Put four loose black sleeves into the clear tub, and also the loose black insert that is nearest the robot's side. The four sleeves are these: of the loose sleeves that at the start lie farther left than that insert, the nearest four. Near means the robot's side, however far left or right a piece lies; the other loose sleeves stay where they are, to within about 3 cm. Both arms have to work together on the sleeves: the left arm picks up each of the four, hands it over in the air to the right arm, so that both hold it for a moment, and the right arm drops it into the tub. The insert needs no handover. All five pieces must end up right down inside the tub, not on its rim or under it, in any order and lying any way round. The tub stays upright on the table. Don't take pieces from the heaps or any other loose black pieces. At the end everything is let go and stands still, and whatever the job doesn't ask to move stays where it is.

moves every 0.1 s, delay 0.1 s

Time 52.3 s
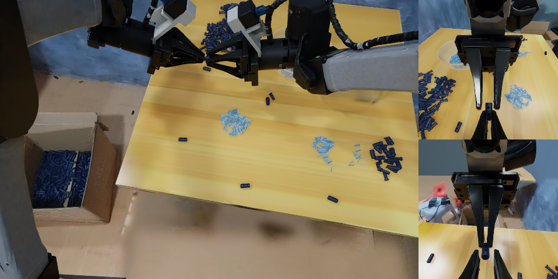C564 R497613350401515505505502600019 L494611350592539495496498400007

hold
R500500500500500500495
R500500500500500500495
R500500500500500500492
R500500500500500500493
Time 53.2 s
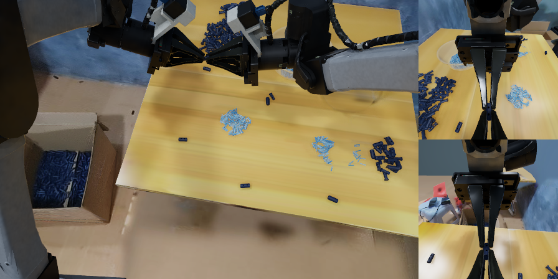C564 R496613350401515505505502600007 L494611350592539495495499400007

R500500500500500500505
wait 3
L500500500500500500514
L500500500500500500511
L500500500500500500507
hold
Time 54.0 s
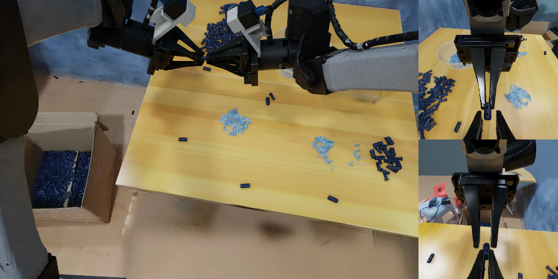C564 R496613350401515505505502600007 L494611350592539495495498400018

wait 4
R507499500499500499500 L495498499500500500507
R514498501 L490497497500500500507
R520497502499502496500 L483500485500500503500
R524495501498502494500 L476503475500500505500
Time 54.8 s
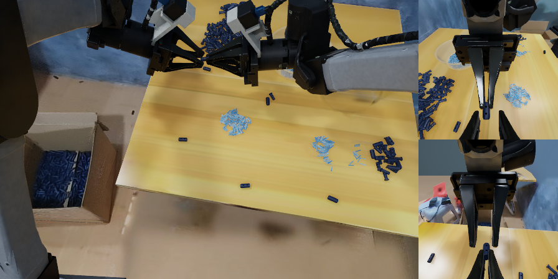C564 R497614350401516505505503600007 L493612349592540494495498400024

R529492503498503492500 L476506465501500507500
R530485504500504491500 L479504463504500509500
R529483504501504491500 L483504464506500511500
R528484505501505490500 L485510467507500511500
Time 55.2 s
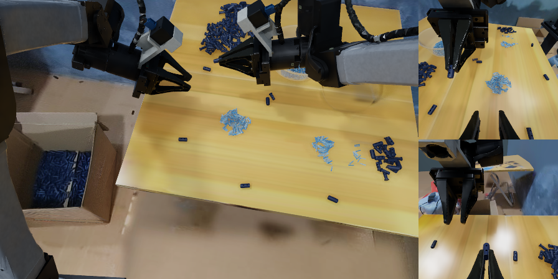C564 R505615352403524508510507599007 L487617335589544492494492400024

R528486506500505489500 L486516471507500511500
R529485508500505489500 L487521473506500512500
R534483512500506487500 L490526477507499509500
R540482513500507485500 L493529480507499507500
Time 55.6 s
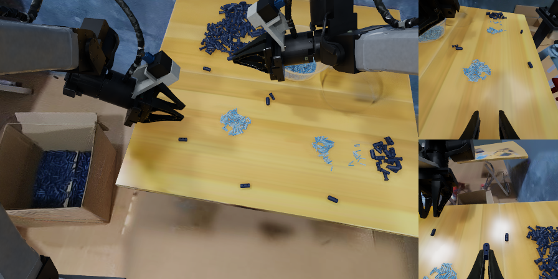C564 R512616354407535512516509598007 L483624322585551491494491401024

R532482509500505488500 L496520490508499505500
R536484509499506487500 L499514501508499504500
R539487509498506485500 L500510507508499503500
R533487507499505487500 L500508506506499502500
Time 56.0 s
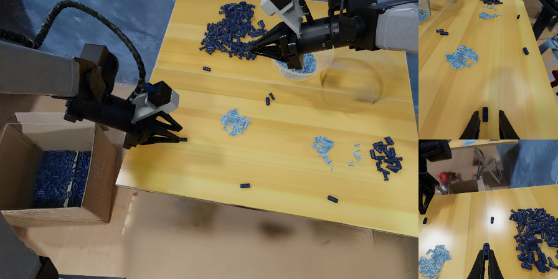C564 R522614359414547517524508597007 L482631318585553493495495400024

R538489510498506485500 L500508504504499503500
R541495510496507483500 L501507504502499503500
R538496509496506484500 L501507503501499503500
R542506511495507483500 L500507502500499503500
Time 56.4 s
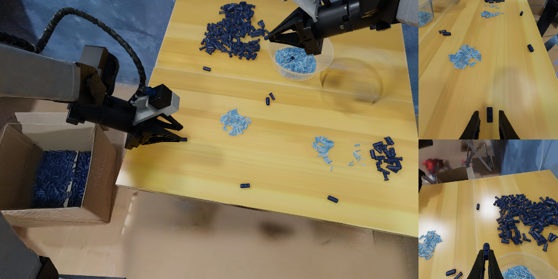C564 R532609366423558524532502595007 L483632319585553495495499400024

R542519508492507483500 L499507500499499503500
R539523507491507483500 L499506500499499503500
R529517501492504488500 L499506500498499503500
R524513499494503490500 L499506500498499503500
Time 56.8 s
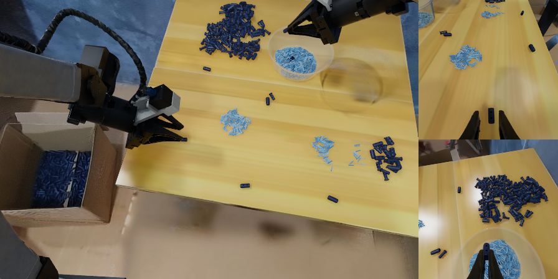C564 R542614370435571527540502592007 L483632319585553495495500400024

R520511498495502492500 L499506500498499503500
R519511500496502493500 L499506500498499503500
R518511501497502494500 L499506500498499503500
R517510501497501495500 L499506500499499503500
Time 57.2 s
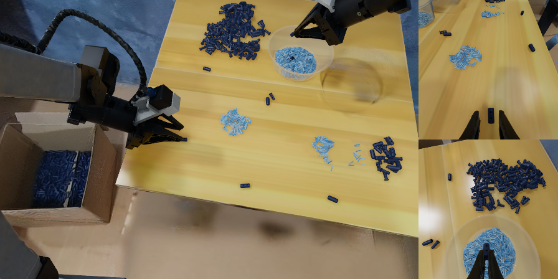C564 R546617371440575526542502591007 L483632319585553495495499400024

R513505500498501497500 L499505500499499503500
R510504499 L500503500
R509505497 L500502500
R508508497
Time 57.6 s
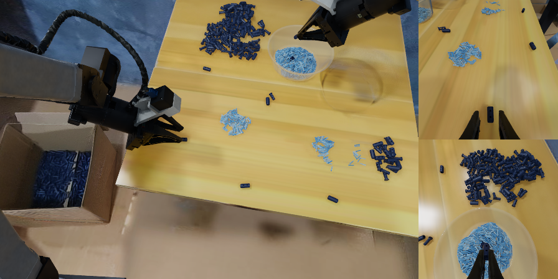C564 R547619372442577527543501590007 L483633319584554495495498400024

R509510497
R508510497
R507508496
R506506496
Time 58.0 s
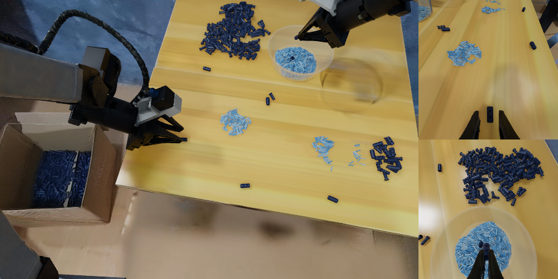C564 R548620372442577527543501590007 L483633319583555495496497400024

R506506496
R506506495
R506506495
R506506495
R506506495
R506506495
R506506495
R506506495
R506506495
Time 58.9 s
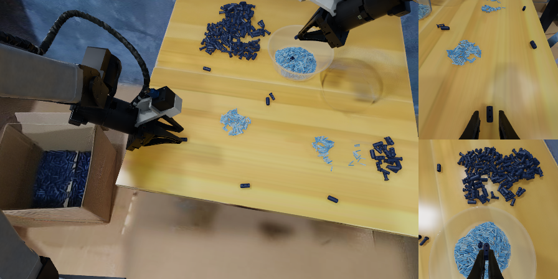C564 R548620372442577527543500590007 L483634319583555495496497400024

R506506495
R504504495
R501503496
R499501496
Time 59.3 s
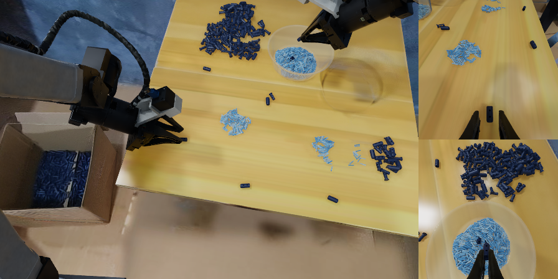C564 R550621372443577527543501590007 L483634319583555495496497400024

R499501496
R499501496
R499501496
R499501496
R499501496
R499500497
R499499498
R499499498
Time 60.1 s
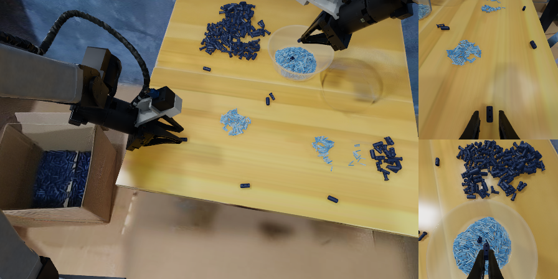C564 R550622372443578526543501590007 L483634319583555495496497400024

R499499498
R498499499
R498499499
R499499499
R498499499
R498498499
R499498499
R499505499 L499503500501500502500
R499510499 L498506500501500505500
R498512499 L498507500501500506500
R498512500 L498507501501500506500
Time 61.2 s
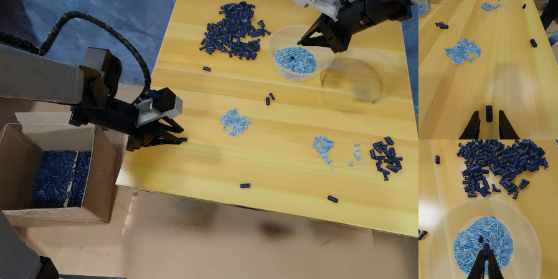C564 R550624371443578525543503590007 L483635319582557495495498400024

R498509502 L497506501501500505500
R498507503 L497506501501500505500
R498504503 L497505501501500504500
R498505502 L498504501501500504500
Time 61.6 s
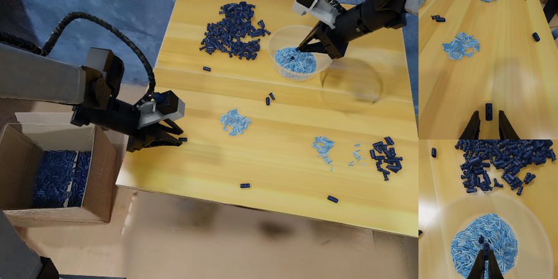C564 R550628371443578525543503590007 L482636319579561495495498400024

R498506502 L498504501501500503500
R498504502501499501514 L499502501
R498502502501499501512 L499500500500500501500
R498499502501499501508 L499500500
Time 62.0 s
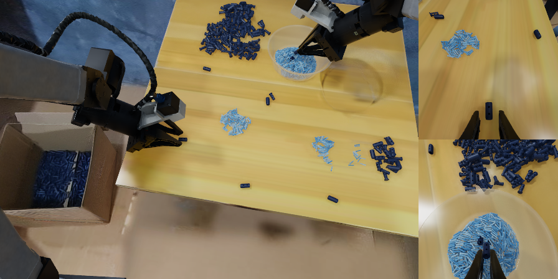C564 R550630370443578525543503590019 L482637319579561495495498400024

R498497502 L499500501
R498496502 L500500501
R498497502
R498496502
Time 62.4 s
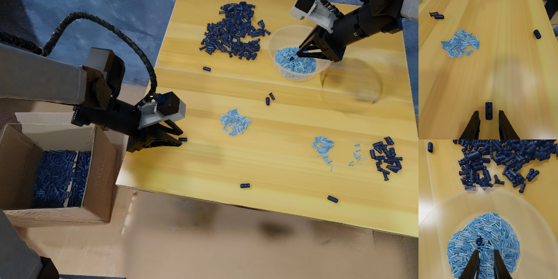C564 R550630371443578525543503590019 L482637319579562495495499400023

R498497502
R498496502
R498497502
R498497502
R498497502
R498497502
R498496502
R498497502
R498490501 L500500501500500500495
R498484501 L500500500500500500495
R494470499501499503500 L500500500500500500490
R491457497502498505500 L500500499499500500490
R483448492504495511500 L500500498499500500491
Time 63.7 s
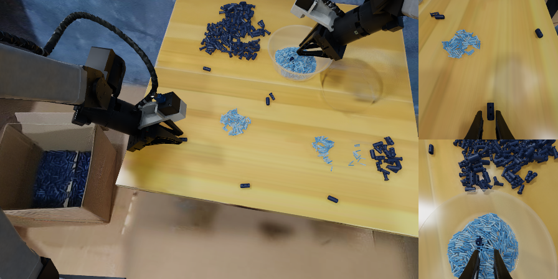C564 R549627371442578524542503591019 L482637319578562496495500400011

R475442486505492516500 L500500498499500499494
R476444487506492516500 L500500498498500499495
R471447482507491518500 L500500497498500499495
R465453479507490519500 L500500498498500499495
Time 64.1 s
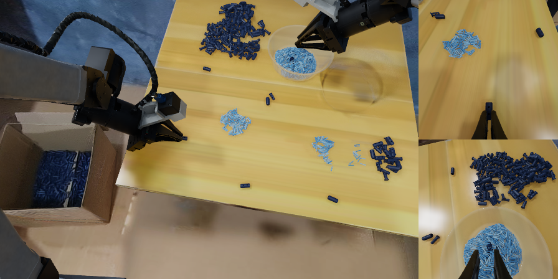C564 R545618368432570523537506593019 L482637319578562496495500400007

R468461480506491517500 L500500497498500499495
R460461481508490519500 L500496498498500499505
R456461480509490521500 L500493498
R462463483508492518500 L500493498
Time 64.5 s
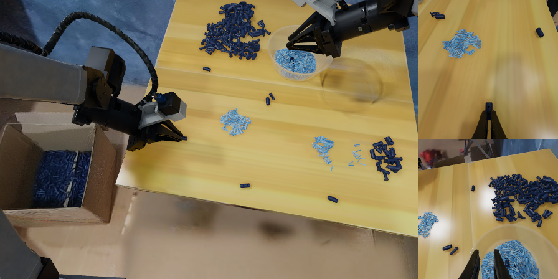C564 R537616362421559518529509595019 L482637319578562496495499400007

R460463485509492519500 L501484500
R459463486510492520500 L501475504500500497500
R459467484509491521500 L502463511500500493500
R459467485509491520500 L503456515500500490500
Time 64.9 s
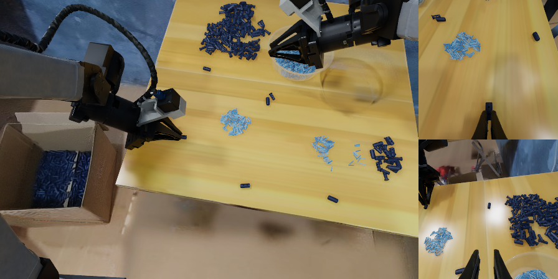C564 R526615356412545514521510597019 L482632320578563496495500400007

R469466491509493516500 L503464511498500489500
R475468493508494514500 L503465514497500487500
R478471494508495513500 L503465519497501486500
R477475492506494513500 L505461528498501484500
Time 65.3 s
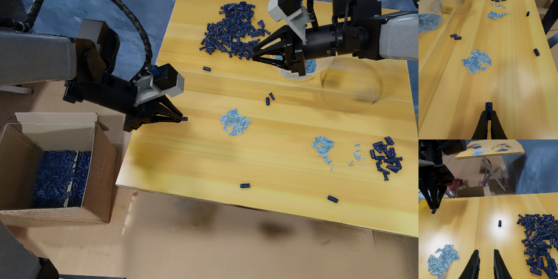C564 R519613354407534512515507599019 L483621326582558497495501400007

R480478492505495510500 L504473520497501486500
R479480492505495510500 L505483519494501486500
R479486492504495509500 L507486522493501486500
R479490491503495509500 L509483532494501485500
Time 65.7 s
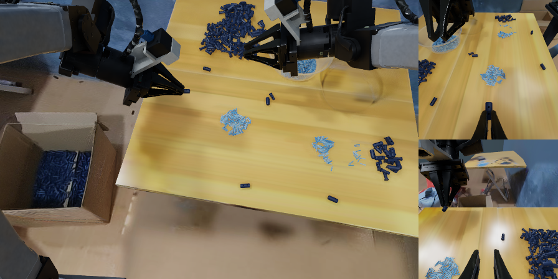C564 R514610353404525510511504599019 L485614336587550497495502400007

R482492493502495508500 L506486524496500487500
R482496493501496507500 L507490520495500489500
R483497494501496506500 L509495517494500491500
R483497493501497506500 L510497520494500493500
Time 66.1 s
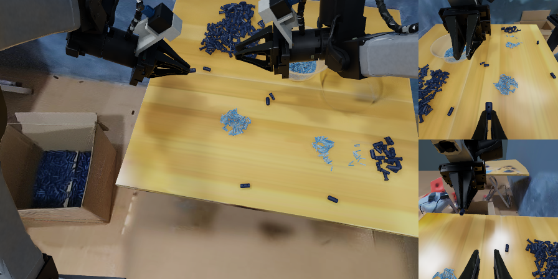C564 R510610352402519507508503600019 L488610344590544497495504400007

R483496493501497505500 L510498517494500494500
R487495494500497504500 L507499509494500494500
R487495495500498503500 L509502504494500494500
R487496496 L510504502494500495500
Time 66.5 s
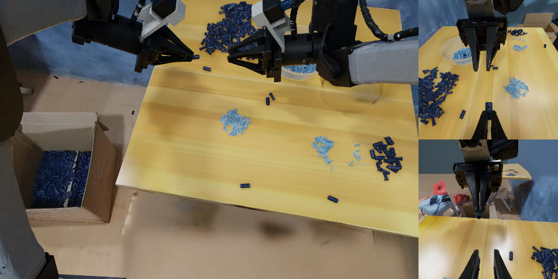C564 R507611351402516506506503600019 L489608349590543497496503400007

R485498496 L512505503495501495500
R485499496 L512506504496501495500
R486498498 L510506506497501495500
R487497500 L508505505497500495500
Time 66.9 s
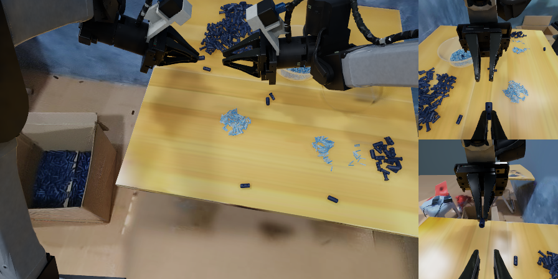C564 R504612350401516504504503600019 L492609349590543496496500400007

R487496502 L508504505498500495500
R489495503 L506504503498501495500
R491493503 L505505502498501495500
R492491504 L503505501497501496500
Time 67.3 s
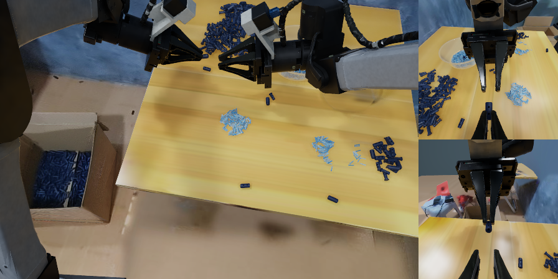C564 R502614349401516503504505600019 L493609350590543497496501400007

R493490504503501501500 L502505501497501496500
R493490504503501501500 L502505500497501496500
R493490504503501501500 L502505500497501496500
R493490504 L502505500497501496500
R493490504 L502505500497501496500
R493490504 L502505500497501496500
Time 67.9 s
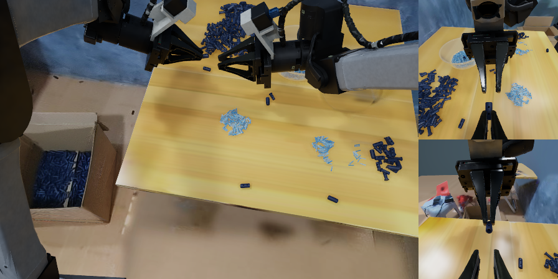C564 R502613349401516504504504600019 L493610350591542497496500400007

R494492503 L502505500497501496500
R497495502 L502502500498501497500
R499498501 L501499501
L501496501
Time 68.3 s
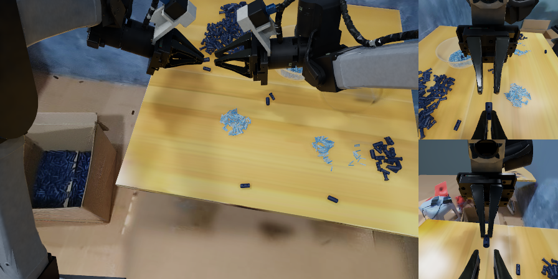C564 R501612350401515504505502600019 L494611350591540495496498400007

L501496501
L500497501
L500498501
L500498501
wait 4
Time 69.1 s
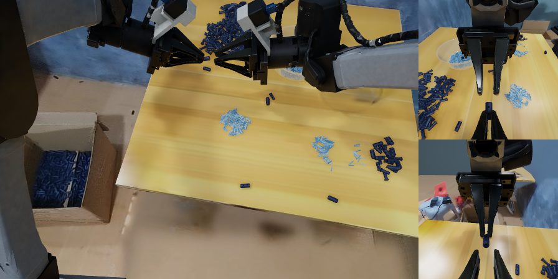C564 R501611350401515505505502600019 L494611350592540495495498400007

hold
hold
hold
hold
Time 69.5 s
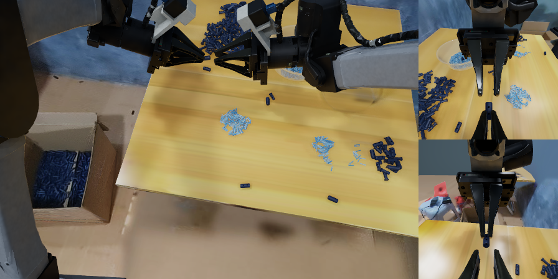C564 R501611350401515505505502600019 L494611350592539495495498400007

R498500500
R496500500
R494500500
R491501500
R491501501
R492503501
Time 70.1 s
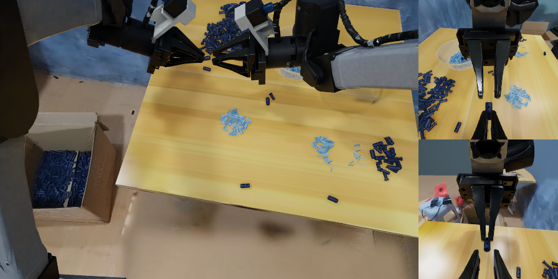C564 R499611350401515504504502600019 L494611350592539495495497400007

R494504502
R495504502
R496503502
R497502501
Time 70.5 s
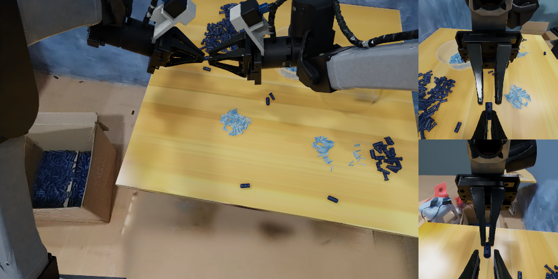C564 R497611350401515504505502600019 L494611350592539495495498400007

R498502501
R499502501
R499502501
R499502501
R499502501
R499502501
R499502501
R499502501
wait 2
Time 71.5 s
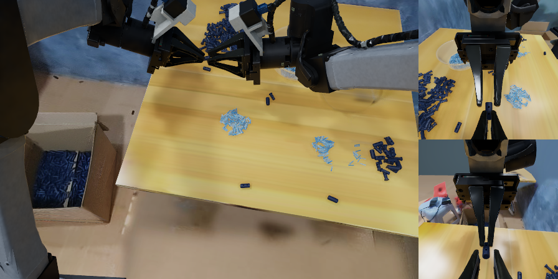C564 R497612350401515505505502600019 L494611350592539495495498400007

hold
hold
R499500500500500500495
R500500500500500500495
R500500500500500500492
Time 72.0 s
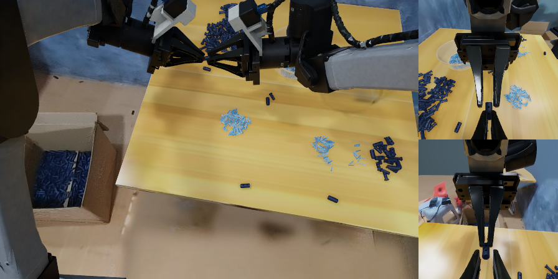C564 R497612350401515505505502600013 L494611350592539495495498400007

R500500500500500500493
R500500500500500500495
R500500500500500500495
R500500500500500500495
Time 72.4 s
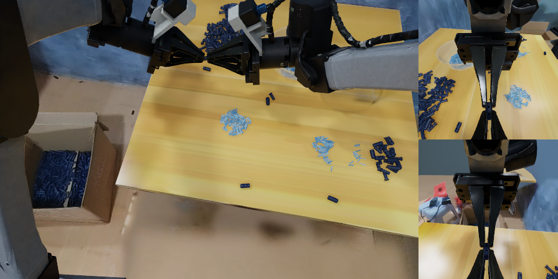C564 R497612350401515505505502600007 L494611350592539495495498400007

R500500500500500500495
R500500500500500500505
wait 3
L500500500500500500514
L500500500500500500511
L500500500500500500507
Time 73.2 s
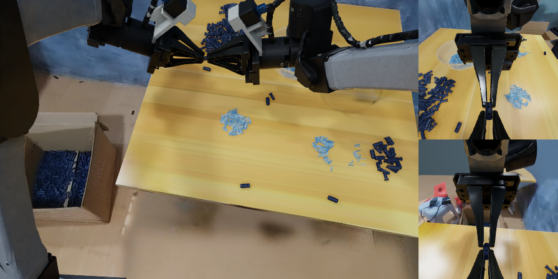C564 R497612350401515505505502600007 L494611350592539495495498400018

hold
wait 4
R507499501 L497499496500500500507
R513499501499501499500 L494497492500500500507
R520498502499502496500 L495498482
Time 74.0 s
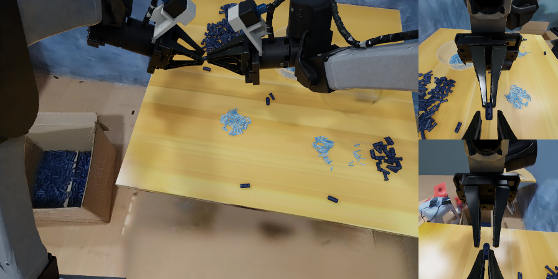C564 R497612350401515505505502600007 L494611350592539495495498400024

R524498501498503494500 L497499471499499502500
R531496504497504491500 L501497462500499503500
R536489510499508489500 L505492458501498505500
R537486516502510490500 L507492464500498505500
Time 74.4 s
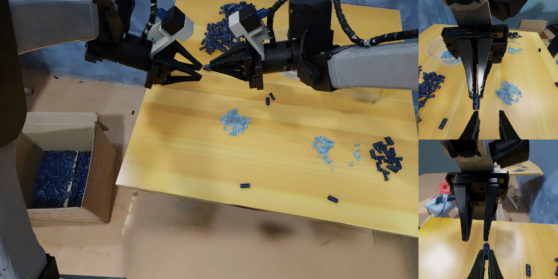C564 R502615350403522504506508600007 L493614339591540493495494400024

R533485512501508490500 L511497467501497506500
R527487507501505489500 L511502469502496507500
R526488506500504489500 L510505467501496508500
R528487506500504489500 L512504469502496508500
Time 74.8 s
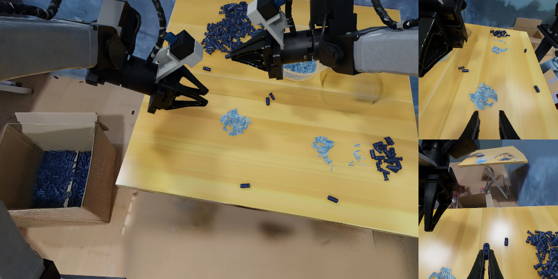C564 R510614354406532511514507599007 L497615325589545491495490401024

R532487508499505488500 L513504470503495507500
R534487509499506488500 L512507469502494507500
R535487509499506487500 L513509469502494507500
R536488508498506486500 L514509472503494507500
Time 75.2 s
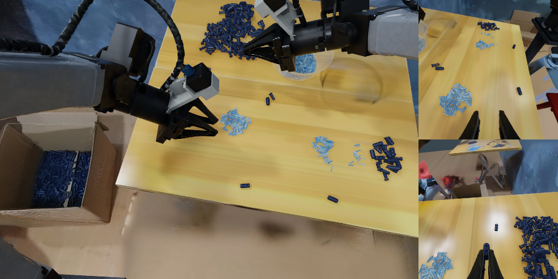C564 R518614358411543515521508598007 L501619312586550490496487401024

R536488508498506485500 L514510473503494506500
R540492510497507483500 L515512475504494504500
R544497511496508481500 L515513477505493502500
R540502508495507483500 L513511484506493501500
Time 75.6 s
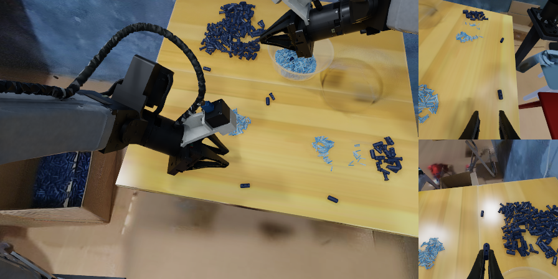C564 R529609365421556524530503595007 L506627297582556488497484401024

R542512508493508482500 L512508492506493500500
R540523506490508482500 L511504500507494498500
R538526506490507483500 L510504501507494498500
R529521500492505488500 L506503502506495499500
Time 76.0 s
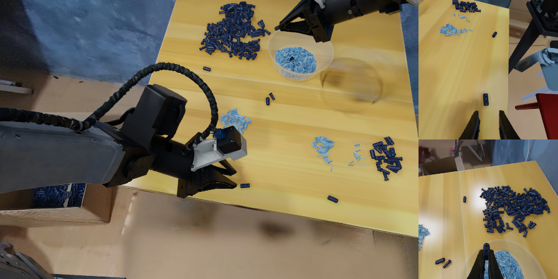C564 R537611370431567527538501593007 L509629293583556491498486401024

R525518497493503490500 L504505503505495500500
R521516497494502492500 L503505505504495500500
R519515500495502493500 L502507504503496500500
R518515500496502494500 L501507503503496500500
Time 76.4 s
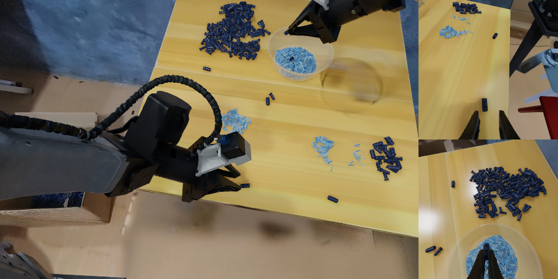C564 R542616371439574527541501591007 L511631293583555493499488401024

R517513498496502495500 L501505503503497500500
R514509497497501496500 L500503502503497500500
R511508497497500497500 L500503503503497500500
R510509497 L500503503503497500500
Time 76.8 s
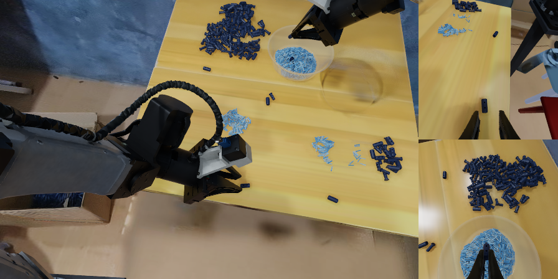C564 R544618372442577527543501590007 L511632293583555493499488401024

R509511497 L500505502502497501500
R509512496 L500505502502497501500
R509509496 L499504502502497501500
R508507496 L499502503503497501500
